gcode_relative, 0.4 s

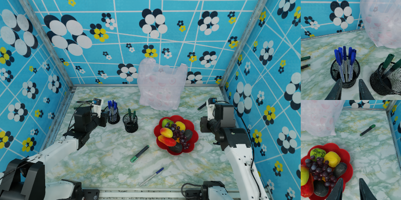R 287 -302 241, 70 1 -72, 1 -100 0, 25. L 387 209 169, 85 -29 -43, -31 -95 2, 25. Camera -112 -46 885, 63 1 -77, 1 -100 -1

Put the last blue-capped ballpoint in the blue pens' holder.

T1 G91 G1 X0.0 Y0.0 Z0.0 A0.0 B0.0 C0.0 S25.3
T2 G91 G1 X-69.0 Y-73.8 Z-14.6 A9.4 B15.4 C-16.0 S30.2
